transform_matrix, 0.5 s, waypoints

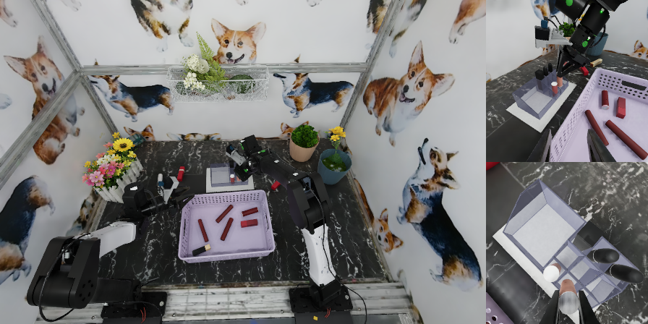R 477 -44 89, 36 41 -84, 75 -66 0, 18. L 329 143 167, 52 -83 -19, -85 -53 2, 35. Camera -129 -44 889, 64 -2 -77, -3 -100 0
right matrix: 0.555 0.749 0.363 0.477 0.626 -0.663 0.411 -0.044 0.548 -0.001 -0.836 0.089; gripper: 0.018
left matrix: 0.123 -0.846 0.519 0.329 -0.153 -0.533 -0.832 0.143 0.981 0.023 -0.195 0.167; gripper: 0.035

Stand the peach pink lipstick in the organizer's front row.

right matrix: 0.553 0.748 0.367 0.478 0.626 -0.663 0.410 -0.043 0.550 0.003 -0.835 0.074; gripper: 0.004
left matrix: 0.123 -0.845 0.520 0.329 -0.154 -0.534 -0.831 0.143 0.980 0.022 -0.196 0.168
